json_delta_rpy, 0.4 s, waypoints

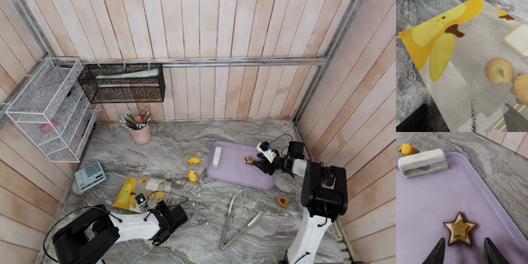R 469 -300 37, 54 66 -53, 79 -61 3, 47. L 247 193 15, 61 47 -64, 60 -80 -1, 93. Camera -61 -26 894, 64 0 -77, -2 -100 -2

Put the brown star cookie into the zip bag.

{"right": {"position": {"x": -1.1, "y": 3.4, "z": -22.2}, "rotation": {"roll": 0.1, "pitch": 2.2, "yaw": -0.1}, "grip": 0.45}, "left": {"position": {"x": -8.3, "y": 1.2, "z": -9.6}, "rotation": {"roll": 0.1, "pitch": 3.5, "yaw": -0.1}}}
